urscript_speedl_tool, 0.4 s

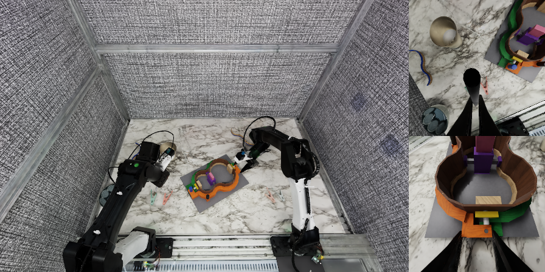R 183 848 490, -62 71 -34, -50 -2 86, 47. L -184 709 370, 11 91 40, 85 13 -52, 8. Camera 880, 0 77 64, 100 0 0

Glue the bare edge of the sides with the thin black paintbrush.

speedl(in_tool([-0.006, 0.000, 0.006, 0.00, 0.00, 0.00]), a=5) # right
rq_move(248) # right
speedl(in_tool([-0.083, -0.081, 0.021, 0.12, -0.46, 0.06]), a=5) # left
rq_move(255) # left
